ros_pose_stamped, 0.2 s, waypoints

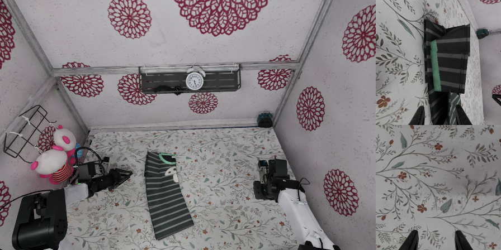R 292 -347 98, 40 0 -92, -1 -100 0, 40. L 405 240 68, 51 -73 -45, 1 -52 85, 35. Camera -61 -44 887, 69 -1 -72, -3 -100 -2
right_pose: {position: {x: 0.2923, y: -0.3467, z: 0.0984}, orientation: {x: -0.979, y: 0.003, z: -0.206, w: 0.000}}
right_gripper: {position: 0.0400}
left_pose: {position: {x: 0.4046, y: 0.2396, z: 0.0678}, orientation: {x: 0.842, y: 0.133, z: 0.229, w: 0.470}}
left_gripper: {position: 0.0348}

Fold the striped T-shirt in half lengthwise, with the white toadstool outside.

right_pose: {position: {x: 0.2924, y: -0.3466, z: 0.0985}, orientation: {x: -0.978, y: 0.003, z: -0.206, w: 0.001}}
left_pose: {position: {x: 0.4182, y: 0.2322, z: 0.0547}, orientation: {x: 0.873, y: 0.100, z: 0.152, w: 0.453}}
left_gripper: {position: 0.0354}
